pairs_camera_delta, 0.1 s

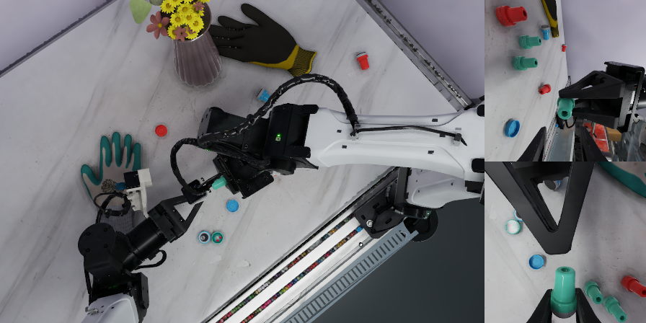R -28 31 679, -37 32 87, -52 -85 9, 24. L -82 69 667, 76 -59 29, 21 -20 -96, 36. Camera 773, 0 -18 -98

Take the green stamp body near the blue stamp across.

R: position x=-13 y=+6 z=+1 rotation rx=+0.6 ry=-5.3 rz=-5.9 grip=-11 | L: position x=+0 y=+0 z=+0 grip=+1
